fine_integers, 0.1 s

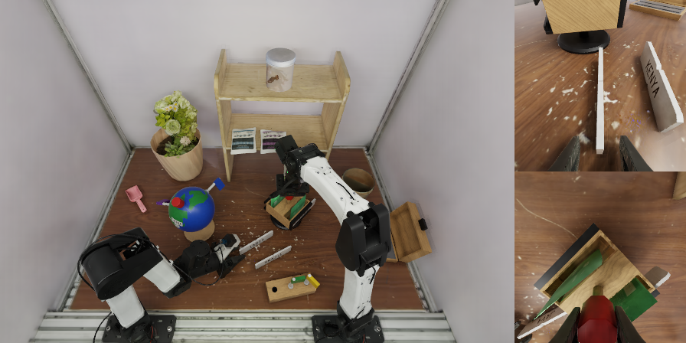R 383 -153 153, 24 0 -97, 3 -100 0, 30. L 224 23 24, 47 -76 -44, -85 -53 1, 39. Camera -125 -42 883, 64 0 -77, 0 -100 0
38305,-15297,15314,-31177,-396,-3777,3001,22412,2329,2433,20141,-11006,12501,3906

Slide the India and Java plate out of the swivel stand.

38225,-15311,14819,-31273,-439,-3517,1404,21612,4191,4128,20081,-11013,12629,3970
